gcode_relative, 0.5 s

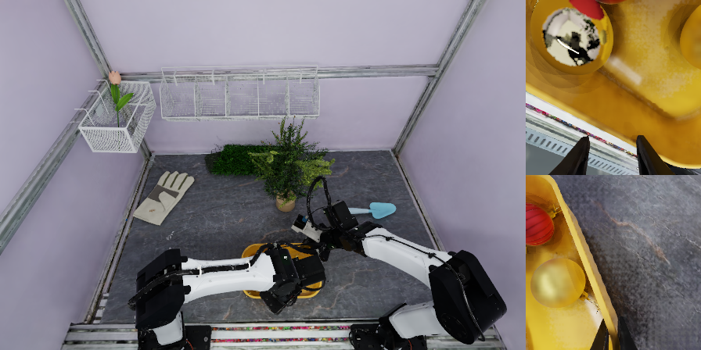R 250 -81 67, 18 62 -76, 91 -41 -11, 10. L 88 0 75, 2 -5 -100, 62 -78 5, 42. Camera -121 46 879, 64 0 -77, -1 -100 -1

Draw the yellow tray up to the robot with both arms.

T1 G91 G1 X0.0 Y-3.9 Z21.1 A-0.8 B0.7 C-1.1 S28.0
T2 G91 G1 X-0.2 Y5.2 Z23.5 A1.0 B0.4 C-1.5 S58.7
